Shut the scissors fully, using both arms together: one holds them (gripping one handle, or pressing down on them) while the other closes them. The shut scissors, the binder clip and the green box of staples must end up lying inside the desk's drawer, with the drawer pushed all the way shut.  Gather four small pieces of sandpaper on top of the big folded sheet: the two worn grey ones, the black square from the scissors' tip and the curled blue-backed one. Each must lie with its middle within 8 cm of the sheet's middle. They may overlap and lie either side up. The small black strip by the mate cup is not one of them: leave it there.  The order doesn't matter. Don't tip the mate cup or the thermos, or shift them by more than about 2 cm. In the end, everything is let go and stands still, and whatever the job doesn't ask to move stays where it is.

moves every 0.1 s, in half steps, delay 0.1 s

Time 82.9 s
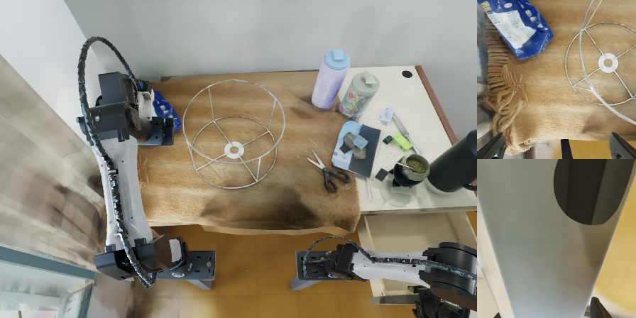C561 R628745259497596529505529404063 L441652354503587548600499496093

R504498501
R504498501
R504498501
R504498501
R504498501
R504498501
R504498501
R504498501
R504498501
R504498501
R504498501
R504466501
R504432501
R500388506
R495354513
R481348549503500503525
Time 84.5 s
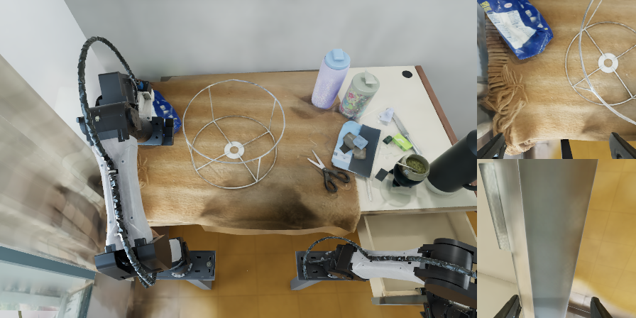C561 R630740257499596527505527404063 L441652354503587548600499496093

R462362586509500511525
R446386625510494514514
R449398643507492511500
R452418634504494508500
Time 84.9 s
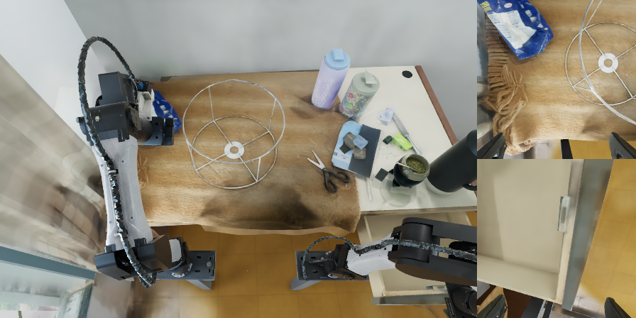C561 R634717262506597522510522403087 L441652354503587548600499496093

R453436617504498508500
R454452603503502510500
R458472572504506512500
R461470571501504509500
